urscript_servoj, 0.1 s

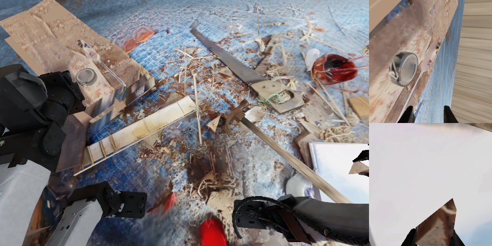R joints -60 97 63 -56 0 21, 144 -480 64, 0 0 -100, -99 -15 0, 32. L joints 17 48 32 -9 -3 -91, 300 329 217, 85 31 -42, 39 14 91, 31. Camera 51 -4 567, 37 6 -93, 7 -100 -4
servoj([-1.0520, 1.6955, 1.0996, -0.9766, 0.0040, 0.3704]) # right
rq_move(166) # right
servoj([0.2918, 0.8429, 0.5599, -0.1499, -0.0481, -1.5968]) # left
rq_move(169) # left

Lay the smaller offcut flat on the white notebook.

servoj([-1.0524, 1.7069, 1.0955, -0.9612, 0.0077, 0.3615]) # right
rq_move(255) # right
rq_move(168) # left
